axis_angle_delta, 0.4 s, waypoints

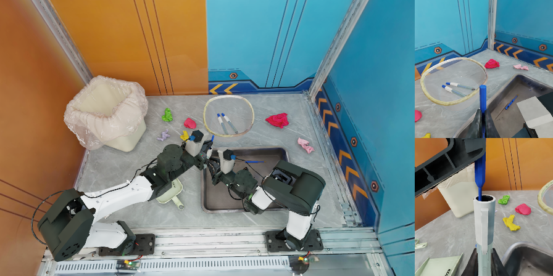R 280 -2 139, 72 69 -3, 65 -69 -30, 14. L 298 -8 233, 68 -71 -19, -72 -69 0, 5. Camera -120 -8 912, 55 1 -84, -2 -100 -2

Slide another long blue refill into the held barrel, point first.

right position: 0.1 0.0 0.0; rotation: 0.11 0.15 -0.98 0.6; gripper: 0.0
left position: 0.0 0.2 -1.6; rotation: 0.50 0.87 0.01 0.3; gripper: 0.0
